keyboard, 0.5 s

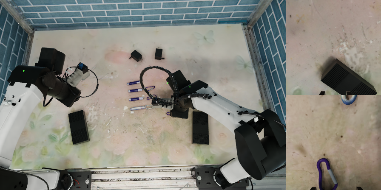R 127 804 224, -12 99 3, 13 -2 99, 40. L -265 671 242, 9 99 14, 82 1 -57, 21. Camera 828, -1 94 34, 100 2 0

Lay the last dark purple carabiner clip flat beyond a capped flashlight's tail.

R> s1 L> x1
